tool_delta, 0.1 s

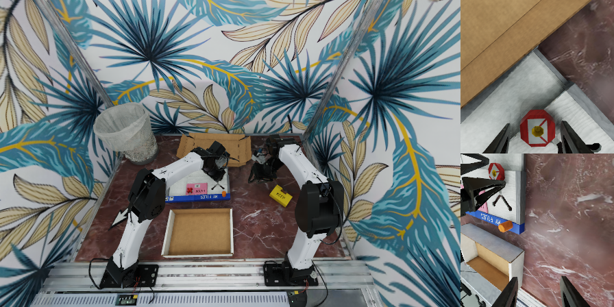R 117 669 377, -47 88 -7, 87 47 14, 44. L -58 764 462, 19 96 22, 75 0 -66, 51. Camera 798, 1 78 62, 100 -1 0

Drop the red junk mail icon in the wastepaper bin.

R497499493499503499499 L500501502500500500501
